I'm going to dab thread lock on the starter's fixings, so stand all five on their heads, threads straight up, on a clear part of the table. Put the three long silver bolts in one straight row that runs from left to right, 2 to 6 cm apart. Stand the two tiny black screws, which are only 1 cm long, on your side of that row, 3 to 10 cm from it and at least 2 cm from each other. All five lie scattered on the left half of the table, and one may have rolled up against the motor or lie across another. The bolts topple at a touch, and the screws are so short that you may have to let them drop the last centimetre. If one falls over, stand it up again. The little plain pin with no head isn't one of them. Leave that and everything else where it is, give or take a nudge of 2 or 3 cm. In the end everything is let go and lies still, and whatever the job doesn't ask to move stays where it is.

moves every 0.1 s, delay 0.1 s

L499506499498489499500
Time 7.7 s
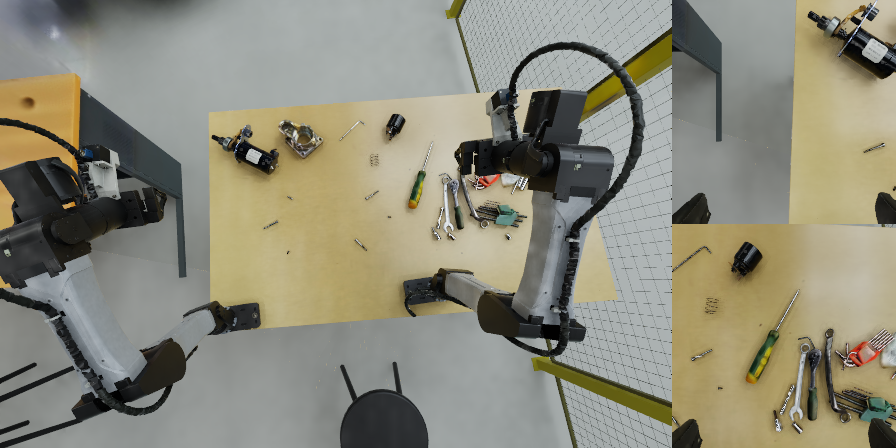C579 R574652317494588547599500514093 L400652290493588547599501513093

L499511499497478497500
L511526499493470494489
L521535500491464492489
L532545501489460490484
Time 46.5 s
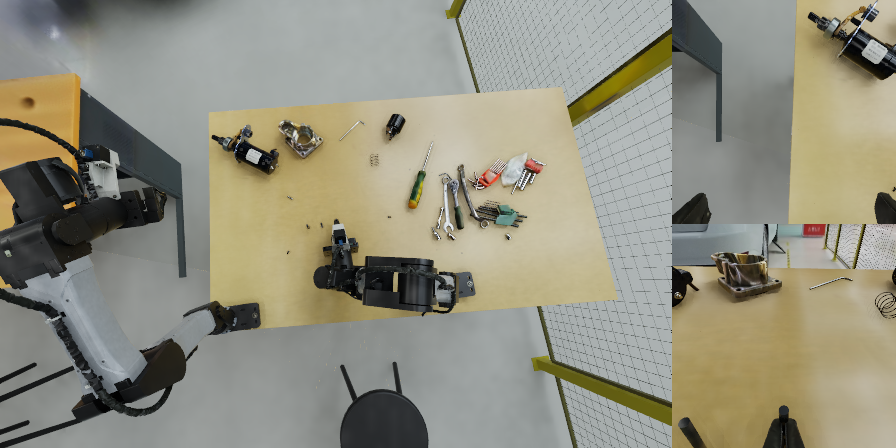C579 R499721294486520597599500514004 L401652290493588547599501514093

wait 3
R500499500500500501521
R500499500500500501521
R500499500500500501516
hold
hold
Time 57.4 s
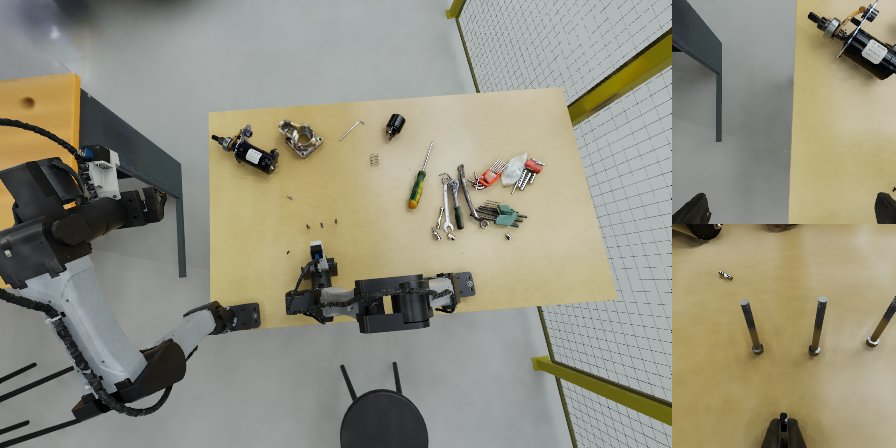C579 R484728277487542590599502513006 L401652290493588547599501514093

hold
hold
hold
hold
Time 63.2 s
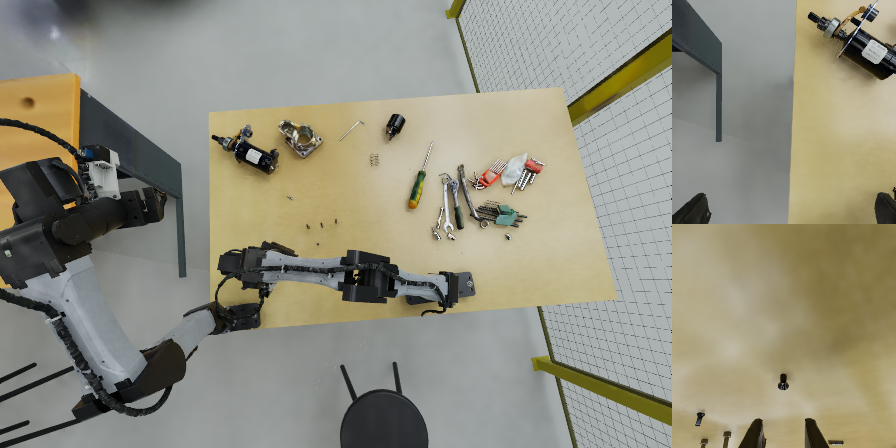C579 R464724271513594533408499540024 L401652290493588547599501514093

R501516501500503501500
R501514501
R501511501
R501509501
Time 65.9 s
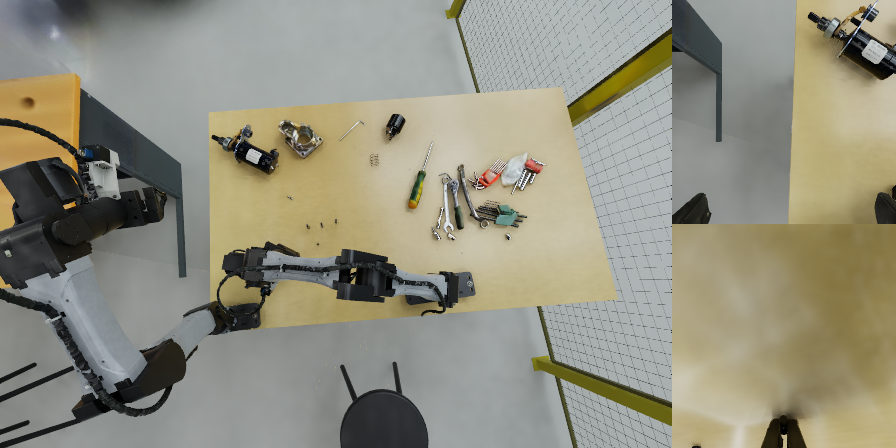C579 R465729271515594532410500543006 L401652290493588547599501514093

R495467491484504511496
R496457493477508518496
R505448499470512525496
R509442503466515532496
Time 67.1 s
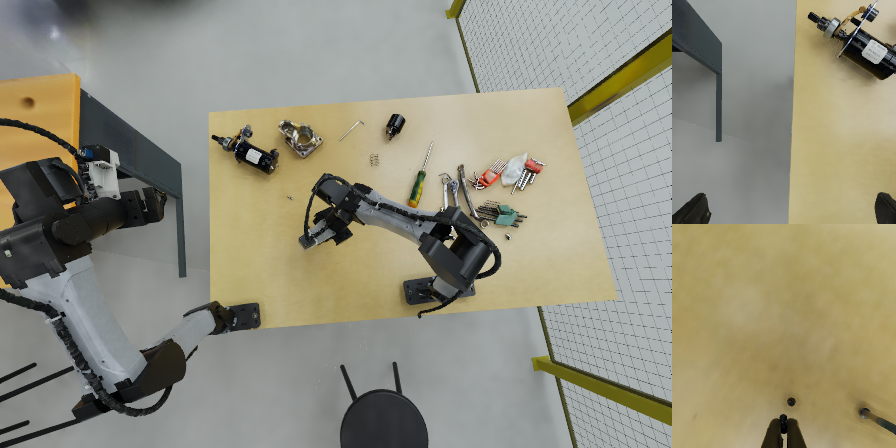C579 R488717276449577461442504582006 L401652290493588547599501514093

R507492509490509542496
R508496507493508536496
R503500505497504527496
R500507503499502520496
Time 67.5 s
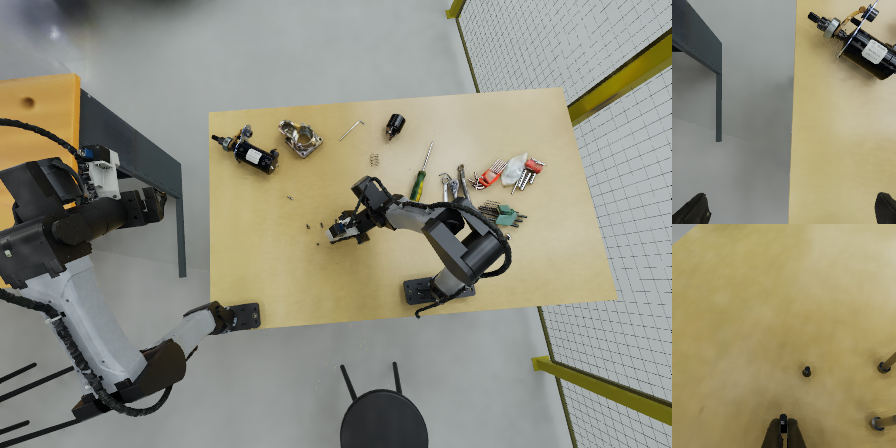C579 R497723277425552460456505589006 L401652290493588547599501514093

R496505502501500515496
R495503501502499512496
R494498502503499509496
R497499502503499505496
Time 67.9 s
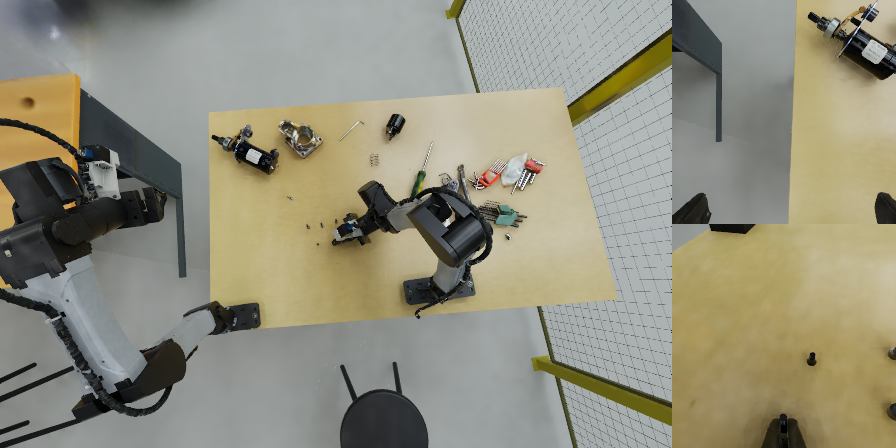C579 R497728277419542459456504590006 L401652290493588547599501514093

R499499501503500503496
R499499501503500502496
R500499501503500501496
R500499501503501501496
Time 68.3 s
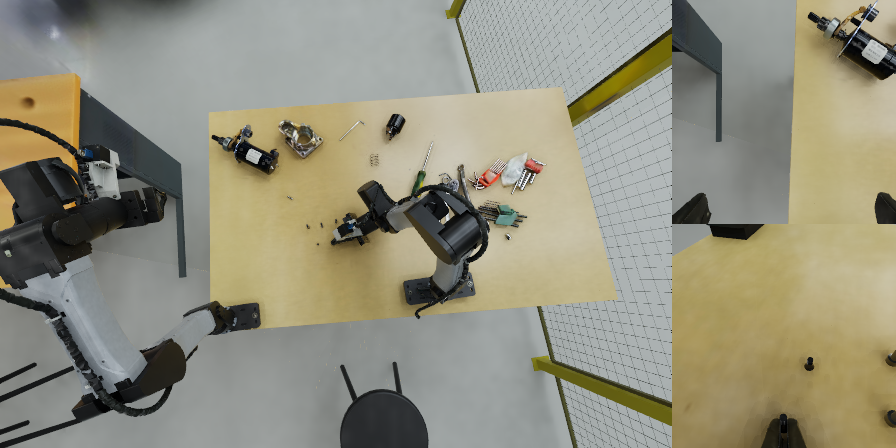C579 R497728277418540458456503590006 L401652290493588547599501514093

R500499501503501501496
R500499501503501501520
R500499501502500500520
R500499501501500500515
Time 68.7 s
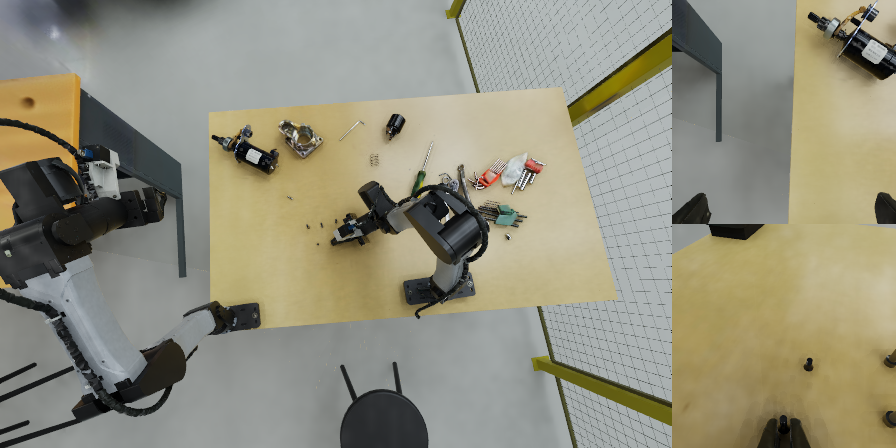C579 R496728277418539459456500590016 L401652290493588547599501514093

hold
hold
hold
R504498498499500498500
R508496495497500496500
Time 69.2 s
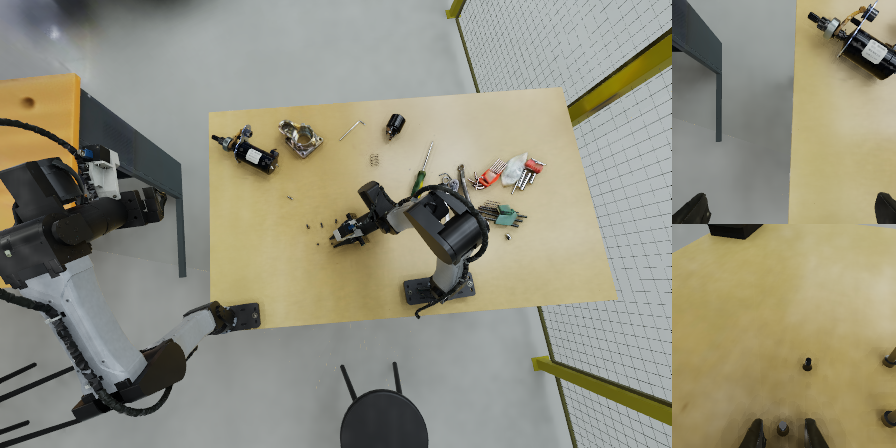C579 R497728277418540459456500590024 L401652290493588547599501514093

R513487501496503494500
R516479507496506493500
R527467515498515491507
R535461517498522489507
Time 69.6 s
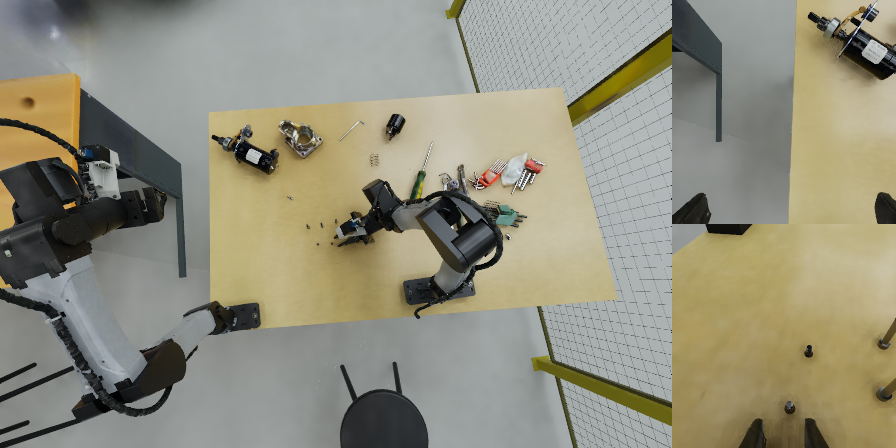C579 R501725279419545463461506592026 L401652290493588547599501514093

R547457519498531486512
R554457520496537484509
R557457522494541483514
R559458522492543482509
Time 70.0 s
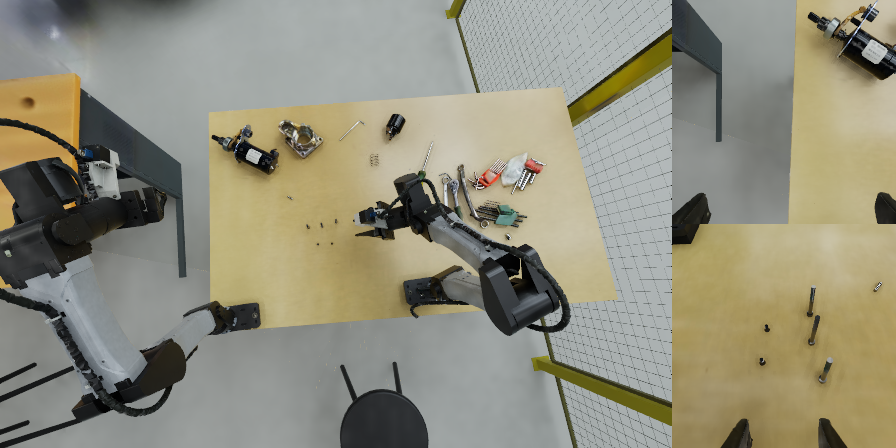C579 R515708287417555493494502600041 L401652290493588547599501514093

R560457522490544483514
R560452526490545484509
R560449526489545485514
R561449523488546486509
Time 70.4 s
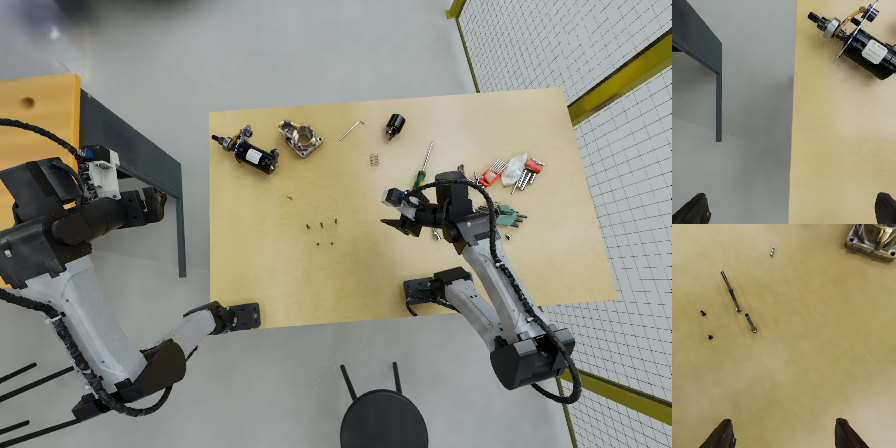C579 R534692296432568528539501592059 L401652290493588547599501514093

R561450521486546488514
R562449519486546489509
R561448520485546491514
R559448520485545492509
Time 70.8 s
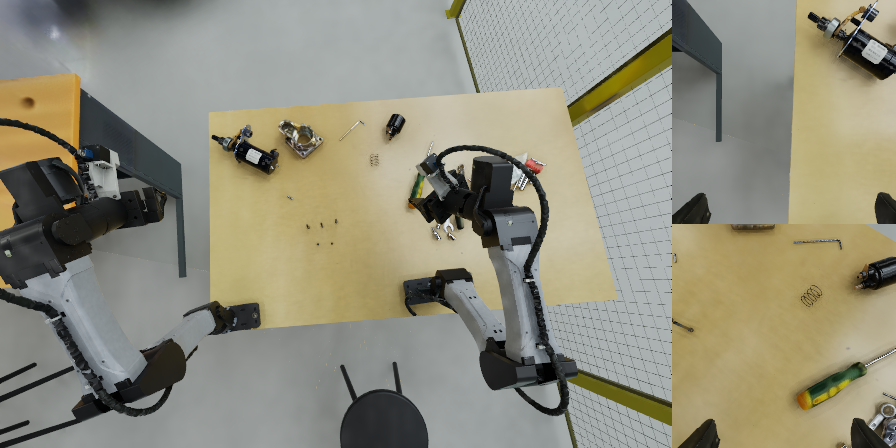C579 R552674305460579547577501564076 L401652290493588547599501514093

R554449523487542494512
R550449525490538496508
R538459520495529498507
R527468516498521499500
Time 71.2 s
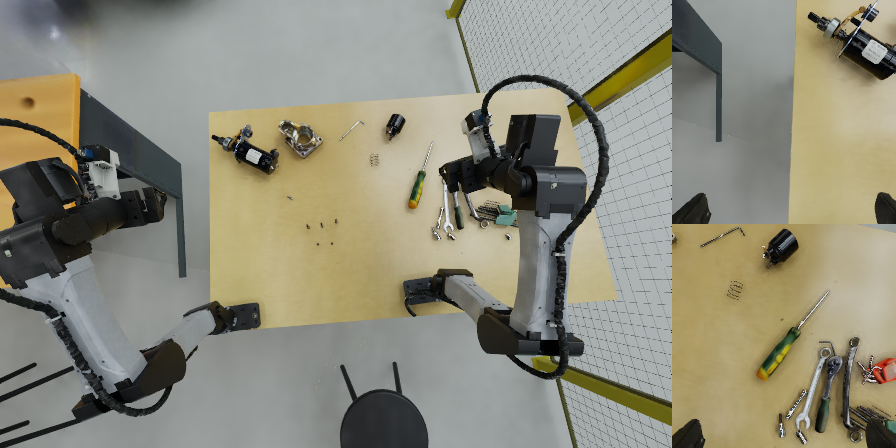C579 R569657314486587547596500528091 L401652290493588547599501514093

R513484507499512500500
R506490505500507501500
R502494504502504501500
R501493506503502501500
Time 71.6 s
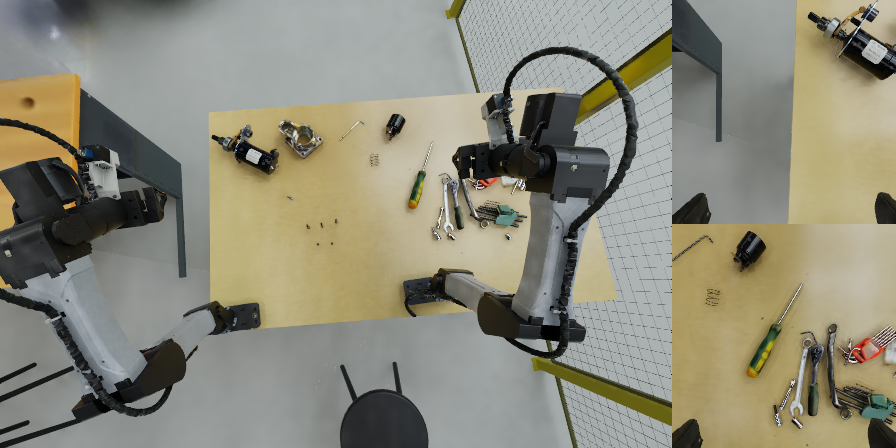C579 R574654316493589544599500516093 L401652290493588547599501514093

R501491508504501501500
R500491509505501502500
R500492508505501502500
R499494507504500501500
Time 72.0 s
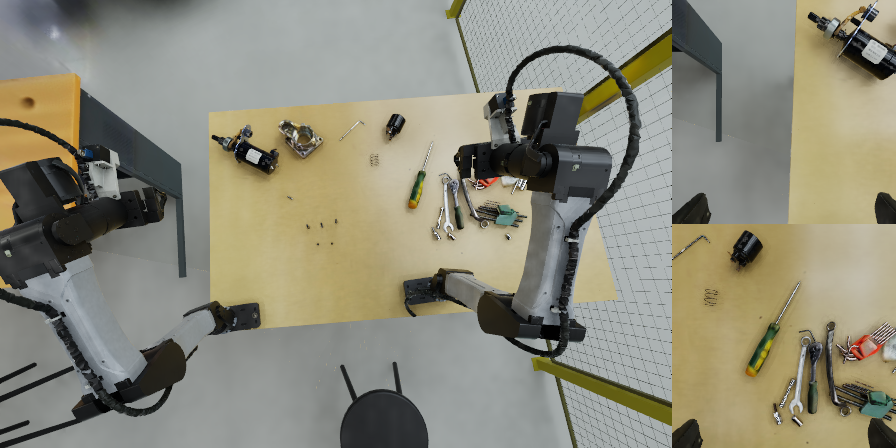C579 R574653316494589545599500514093 L401652290493588547599501514093

R499495506503500501500
R498496504
R498498503
R498500501
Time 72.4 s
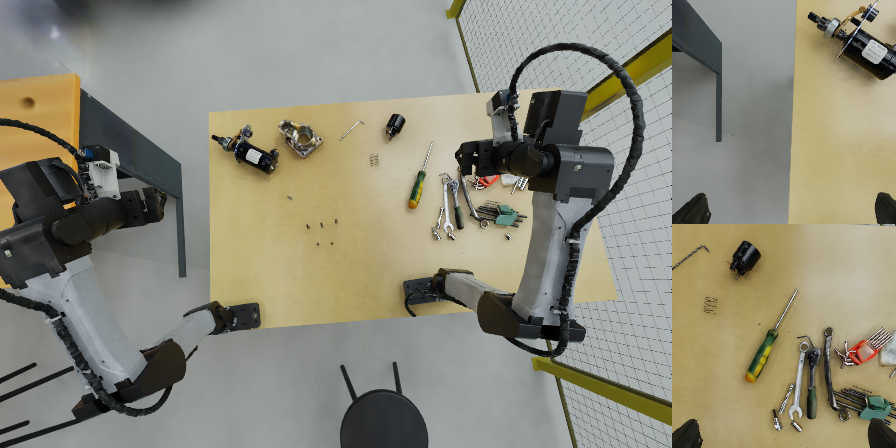C579 R575652317494588547599499513093 L401652290493588547599501514093

hold
hold
hold
hold
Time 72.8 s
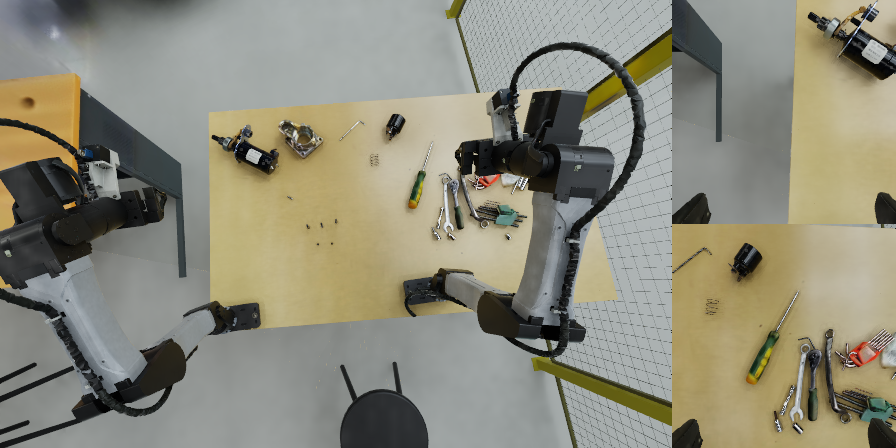C579 R574651317494588548599500513093 L401652290493588547599501514093

hold
hold
hold
hold
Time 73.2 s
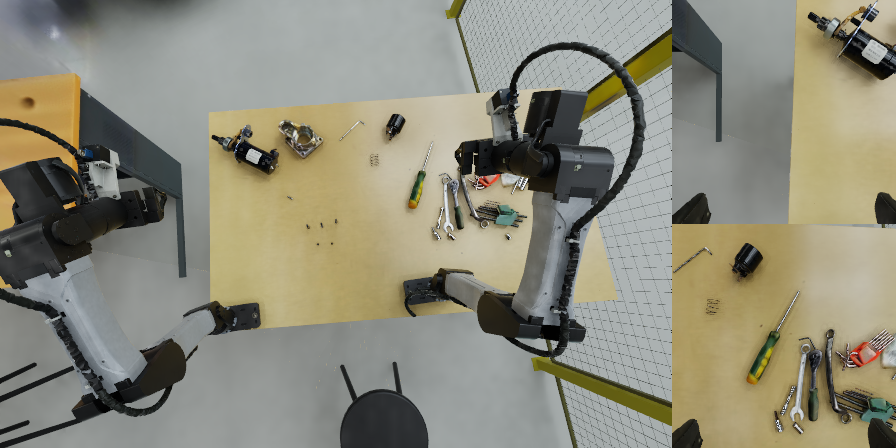C579 R574651317493588548599500513093 L401652290493588547599501514093

hold
hold
hold
hold
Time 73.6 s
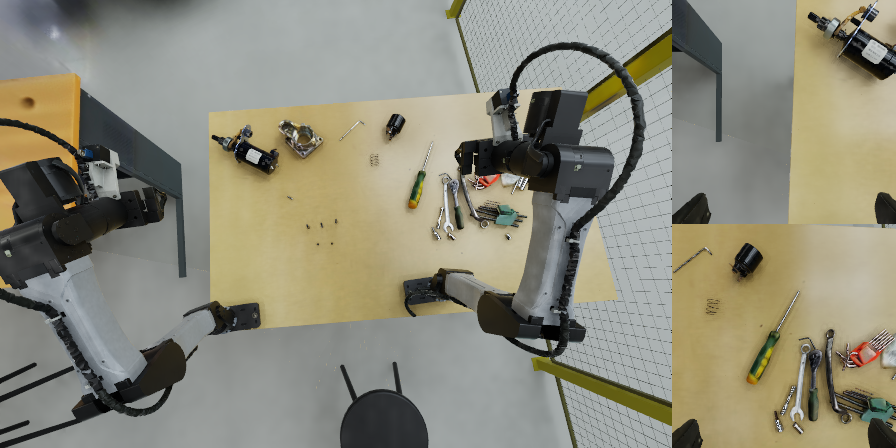C579 R574651317493588548599500513093 L401652290493588547599501514093

hold
hold
hold
hold
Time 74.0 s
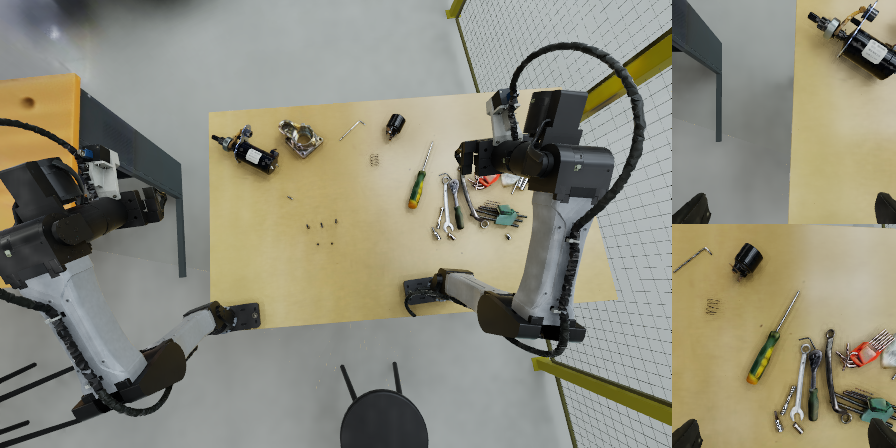C579 R574651317493588548599500513093 L401652290493588547599501514093

done
